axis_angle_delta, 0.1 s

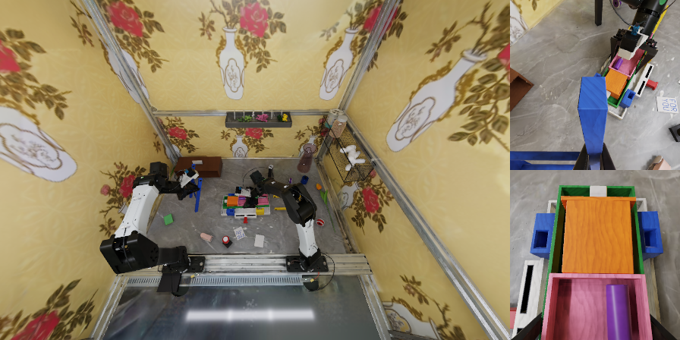R 327 13 56, -5 63 -77, 100 2 -5, 78. L 293 245 253, 38 -63 -67, -85 -52 0, 10. Camera -134 -53 893, 65 0 -76, 0 -100 -1

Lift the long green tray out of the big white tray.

right position: 2.1 0.6 3.8; rotation: 0.74 -0.68 -0.01 1.9; gripper: 3.7
left position: 0.0 0.0 0.0; gripper: 0.0
